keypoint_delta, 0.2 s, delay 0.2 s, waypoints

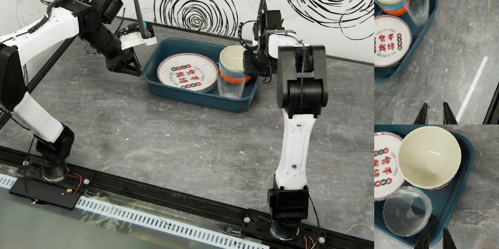R 194 946 1188, -16 81 56, 99 11 12, 15. L -130 869 1094, 59 80 11, 19 0 -98, 18. Camera 1089, 0 70 71, 100 0 0

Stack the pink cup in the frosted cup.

R538494472500499502491499501 L501500500498500500498500500
